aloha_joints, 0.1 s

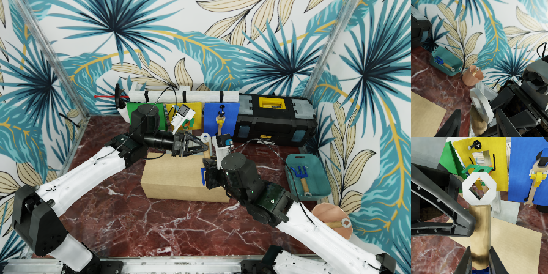R joints 50 57 61 -30 17 22, 252 -86 325, 77 48 -42, 42 -88 -23, 20. L joints -35 93 82 -6 57 -28, 286 -69 354, -6 -99 -16, -74 -6 67, 44. Camera -108 -64 896, 62 -2 -78, 0 -100 2
[-0.609, 1.620, 1.434, -0.099, 0.990, -0.480, 0.46, 0.876, 0.986, 1.065, -0.516, 0.298, 0.380, 0.21]

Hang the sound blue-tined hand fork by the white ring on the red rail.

[-0.620, 1.621, 1.433, -0.077, 0.965, -0.483, 0.46, 0.876, 0.986, 1.065, -0.516, 0.298, 0.380, 0.00]
